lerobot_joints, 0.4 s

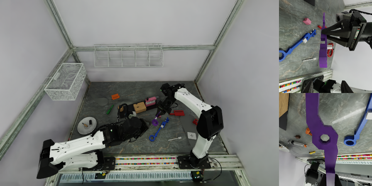R joints 26 105 92 -78 -32 58, 267 -82 166, -25 47 -85, -58 -77 -26, 10. L joints -68 61 51 -23 -13 -91, 161 0 244, 50 -67 -55, 24 -50 83, 41. Camera -114 58 871, 64 -2 -77, -2 -100 1
{"right_j1.pos": 25.6, "right_j2.pos": 105.4, "right_j3.pos": 91.9, "right_j4.pos": -78.0, "right_j5.pos": -32.1, "right_j6.pos": 57.5, "right_grip.pos": 11, "left_j1.pos": -68.3, "left_j2.pos": 61.5, "left_j3.pos": 51.4, "left_j4.pos": -23.4, "left_j5.pos": -12.8, "left_j6.pos": -91.3, "left_grip.pos": 44}

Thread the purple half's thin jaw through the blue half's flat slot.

{"right_j1.pos": 26.4, "right_j2.pos": 102.7, "right_j3.pos": 91.5, "right_j4.pos": -76.8, "right_j5.pos": -33.1, "right_j6.pos": 59.9, "right_grip.pos": 0, "left_j1.pos": -68.4, "left_j2.pos": 61.5, "left_j3.pos": 51.4, "left_j4.pos": -23.2, "left_j5.pos": -12.8, "left_j6.pos": -91.3, "left_grip.pos": 43}
